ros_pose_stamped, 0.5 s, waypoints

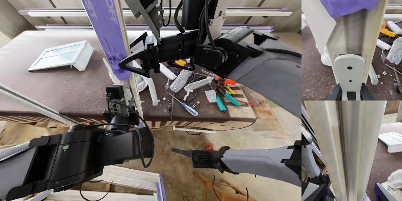R 271 84 403, -2 99 -17, 99 0 -13, 73. L 206 103 263, 94 1 -34, 1 -100 0, 27. Camera 57 9 552, 46 2 -89, 3 -100 -1
right_pose: {position: {x: 0.2711, y: 0.0836, z: 0.4028}, orientation: {x: -0.568, y: -0.510, z: -0.420, w: 0.491}}
right_gripper: {position: 0.0725}
left_pose: {position: {x: 0.2057, y: 0.1027, z: 0.2635}, orientation: {x: -0.818, y: -0.004, z: -0.576, w: 0.004}}
left_gripper: {position: 0.0271}

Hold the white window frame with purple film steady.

right_pose: {position: {x: 0.2665, y: 0.0131, z: 0.4102}, orientation: {x: -0.570, y: -0.507, z: -0.416, w: 0.496}}
right_gripper: {position: 0.0740}
left_pose: {position: {x: 0.1759, y: 0.0922, z: 0.2740}, orientation: {x: -0.809, y: -0.007, z: -0.587, w: -0.024}}
left_gripper: {position: 0.0000}
